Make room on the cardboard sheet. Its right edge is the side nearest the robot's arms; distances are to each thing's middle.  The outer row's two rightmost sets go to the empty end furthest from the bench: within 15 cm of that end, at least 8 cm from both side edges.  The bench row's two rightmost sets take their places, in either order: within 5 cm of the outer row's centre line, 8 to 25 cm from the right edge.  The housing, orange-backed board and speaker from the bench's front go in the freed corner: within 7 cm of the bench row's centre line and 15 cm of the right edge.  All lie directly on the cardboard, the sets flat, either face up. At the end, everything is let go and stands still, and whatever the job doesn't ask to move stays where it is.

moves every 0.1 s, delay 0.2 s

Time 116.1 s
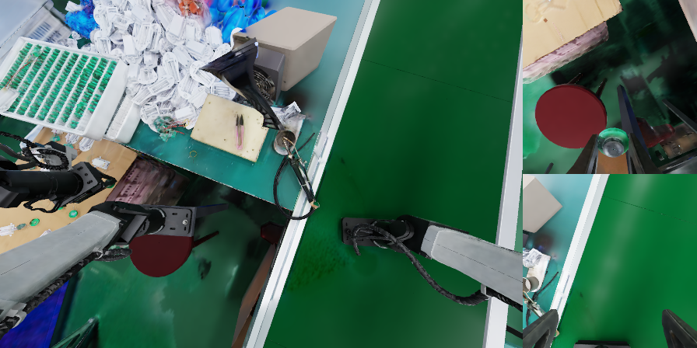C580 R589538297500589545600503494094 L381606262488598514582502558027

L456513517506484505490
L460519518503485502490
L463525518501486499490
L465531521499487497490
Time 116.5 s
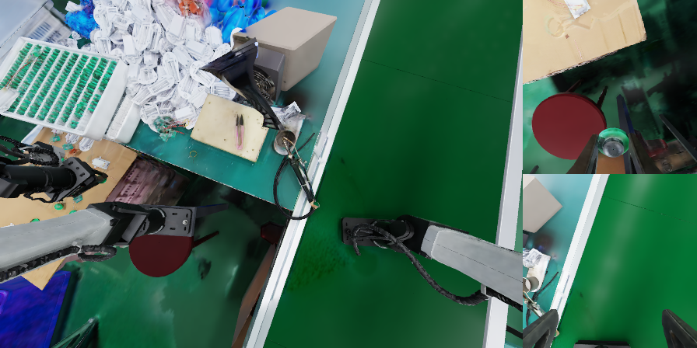C580 R589538297500589545600503494094 L369610266485598515573501568027

L468533523498489497490
L476525518499492499490
L477525518500493500490
L477527517499492499490
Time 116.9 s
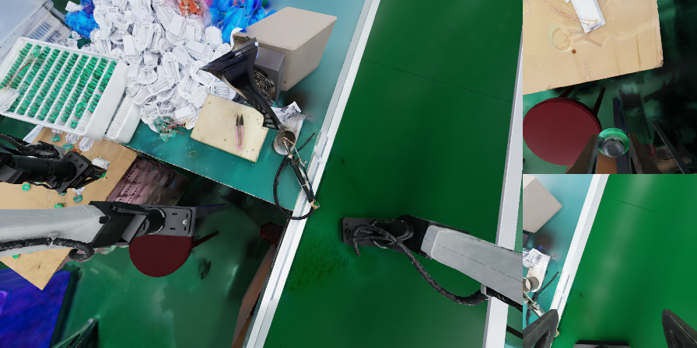C580 R589538297500589545600503494094 L359619272488599511564500576027

L476530518499492498490
L479536517499493498490
L485537512499494498490
L489538509498495498490
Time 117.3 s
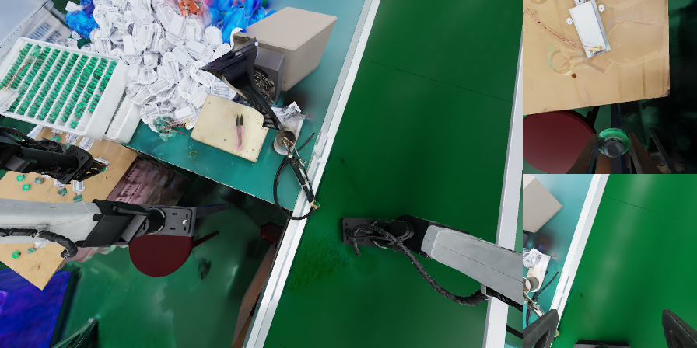C580 R589538297500589545600503494094 L351625278488599509559500580027

L493534507498496498490
L495530506499497499490
L497526504
L499525502
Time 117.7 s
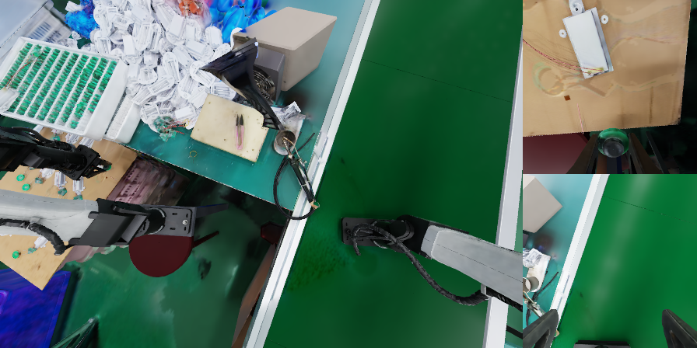C580 R589538297500589545600503494094 L347634281490599507556500583027

L501523501
L501522500
L502521500
L502521500
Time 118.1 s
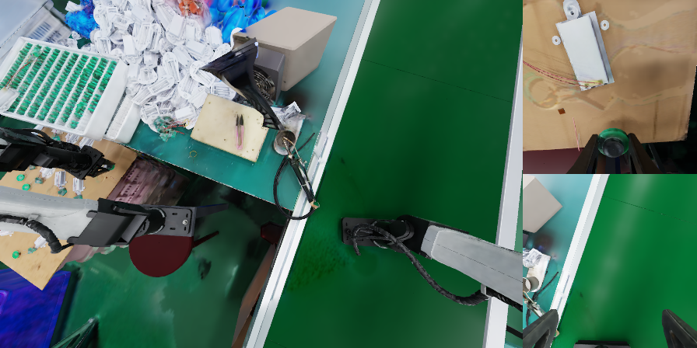C580 R589538297500589545600503494094 L345638282490599507555499584027

L502521500
L503520500
L503517499
L505514498
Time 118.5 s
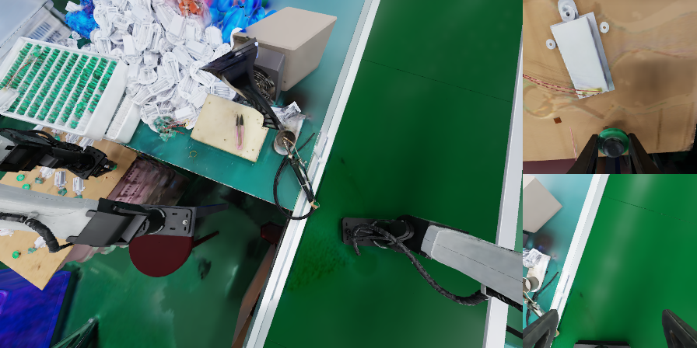C580 R589538297500589545600503494094 L344641282489599508555499584027

L505513498
L505513498
L505513498
L505511498
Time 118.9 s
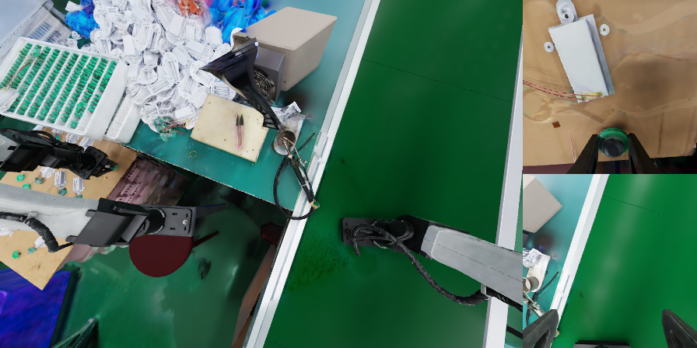C580 R589538297500589545600503494094 L344642282489599508555500584027

L504507499
L502503499
L502501499
L502501498
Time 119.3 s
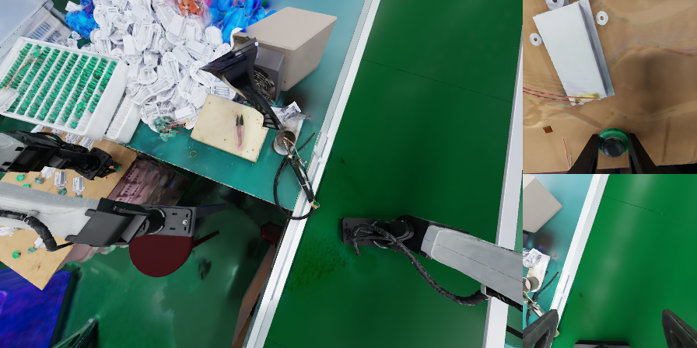C580 R589538297500589545600503494094 L345644282490599507555500584027

L503501498
L503501498
L503501498
L503501498
L503501498
L503501498
L503501498
L503501498
L502501499500500500515
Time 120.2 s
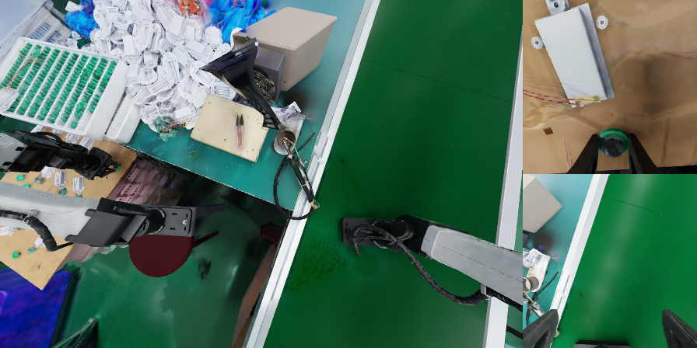C580 R589538297500589545600503494094 L345644282490599507555500584027

L501501499500500500515
L500500500500500500514
hold
L499499501
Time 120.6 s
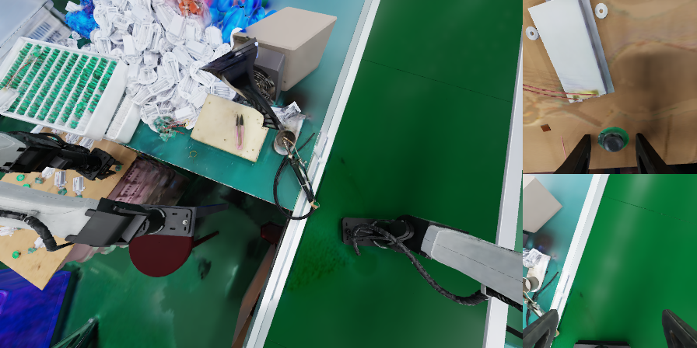C580 R589538297500589545600503494094 L346645282490599507555500584041

L498499501
L499488500
L500477500
L499457498501500502500
L496438496502499503500
L485425489504499507505
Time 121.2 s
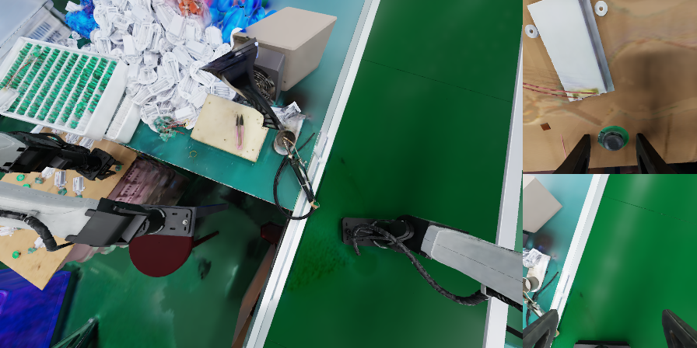C580 R589538297500589545600503494094 L346644281491599506555500584041

L478425482505499509505
L473432471506498510508
L470437466507498510506
L469440468508500511508
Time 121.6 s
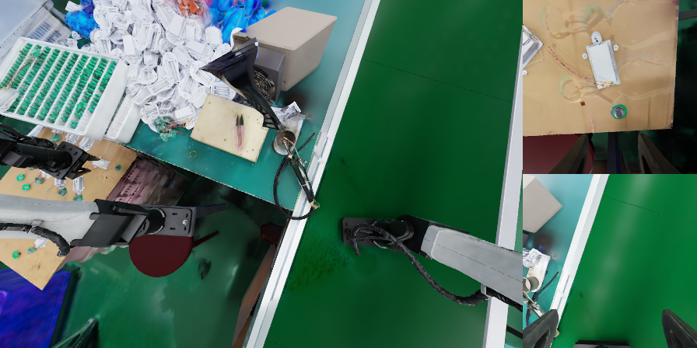C580 R589538297500589545600503494094 L340624279482598511552501585047

L467440472509501512505
L468442481509503513506
L468444488509504513500
L479456497507505510500
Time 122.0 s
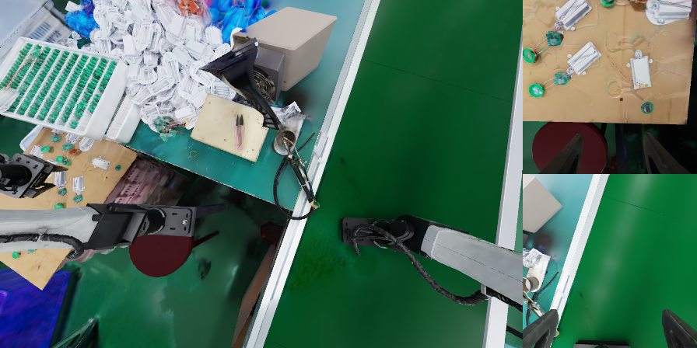C580 R589538297500589545600503494094 L332610266473595513546502589057

L488467503506505507500
L494476506505505505500
L495478506505504505500
L493477505505503505500
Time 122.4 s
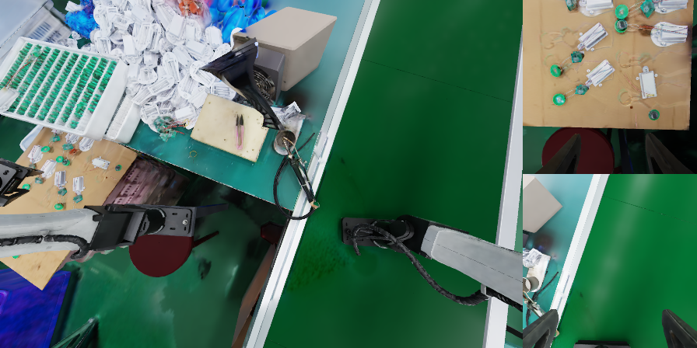C580 R589538297500589545600503494094 L327603263467593516547502588059

L493477505505503505500
L493479504504502505500
L494485502503501504500
L497493501
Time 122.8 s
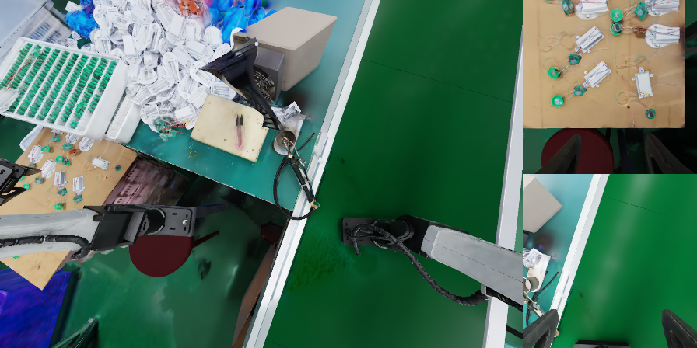C580 R589538297500589545600503494094 L326601264466592519549500587059

hold
hold
hold
hold
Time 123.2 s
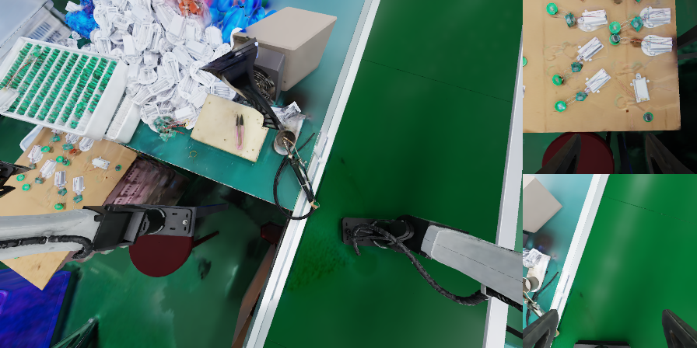C580 R589538297500589545600503494094 L325598264464591521550499587059

hold
hold
hold
hold
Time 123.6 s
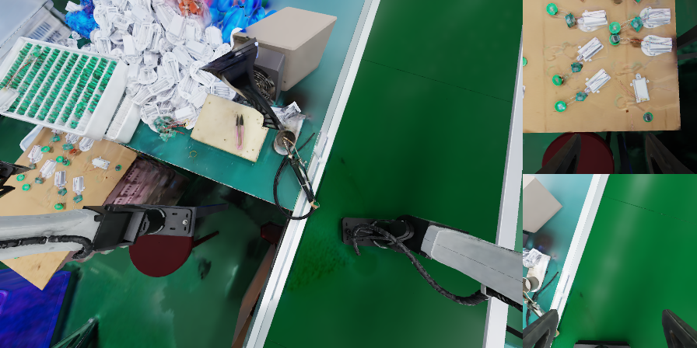C580 R589538297500589545600503494094 L325597264464591521550499587059

hold
hold
hold
hold
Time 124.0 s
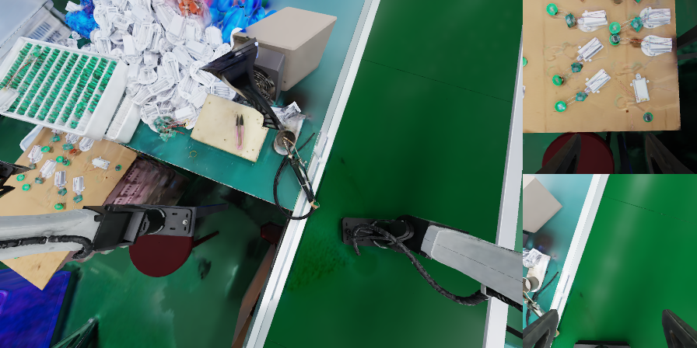C580 R589538297500589545600503494094 L325597264464591521550499587059

hold
hold
hold
hold
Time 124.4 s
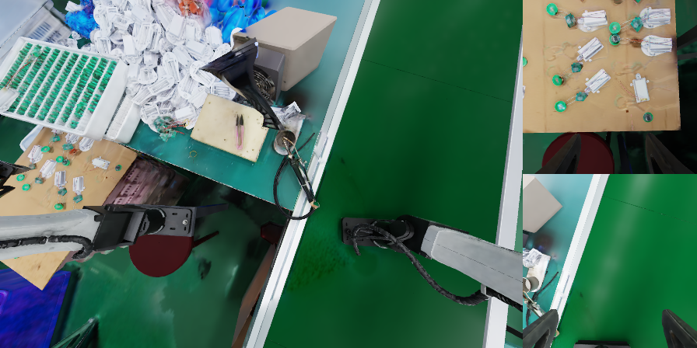C580 R589538297500589545600503494094 L325597264464591521550499587059

done
